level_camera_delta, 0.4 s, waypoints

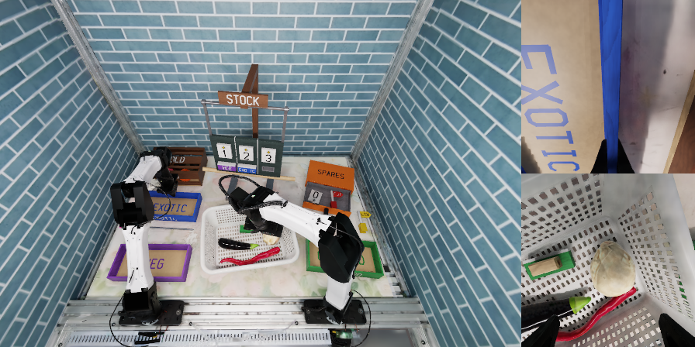R 27 762 377, 18 96 21, 95 -12 -28, 90. L -402 860 598, 1 100 0, 5 0 100, 6. Camera 893, 0 76 64, 100 -1 0

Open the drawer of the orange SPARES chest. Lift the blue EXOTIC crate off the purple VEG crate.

R500516498500503493501 L500500501499500500494
